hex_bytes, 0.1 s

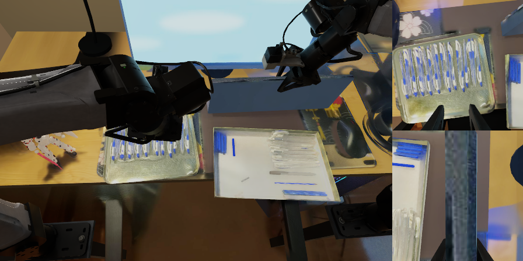R 252 467 433, -40 91 3, -7 -7 100, 30. L -62 448 273, 1 90 43, 100 1 -4, 33. Camera 595, 3 86 51, 100 -4 0

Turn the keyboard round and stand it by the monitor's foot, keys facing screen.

82B8587F47DC812800BB3800800800800800800A6E
